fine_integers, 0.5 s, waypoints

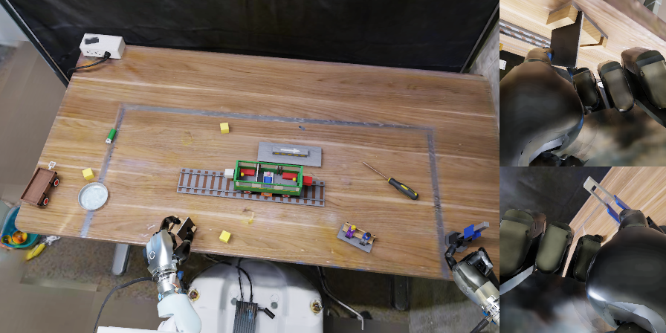R 342 -546 122, 85 -31 -43, -32 -95 4, 39, tips 33 -133 245, 35 -183 245, 32 -137 144, 51 -142 133, 63 -144 118. L 350 215 60, 71 -28 -65, 42 90 7, 23, tips -40 149 233, -41 182 234, -17 148 143, 1 156 132, 19 161 122. Camera 32 1 1135, 43 4 -90, 9 -100 0
34244,-54576,12213,24675,-3774,15447,3878,3328,-13294,24500,3548,-18300,24544,3158,-13739,14355,5089,-14158,13257,6261,-14383,11842,34985,21545,6039,5313,22176,-1522,2277,-4022,14922,23350,-4099,18155,23383,-1709,14822,14311,71,15591,13211,1869,16065,12211

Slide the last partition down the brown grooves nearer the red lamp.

34266,-54609,12236,24606,-3727,15511,4153,3345,-13341,24486,3565,-18230,24526,3157,-13740,14355,5089,-14158,13257,6261,-14383,11842,35081,21546,6351,5411,22122,-1517,0,-3581,15829,22905,-3708,16945,22878,-1709,14822,14311,70,15593,13210,1869,16065,12211
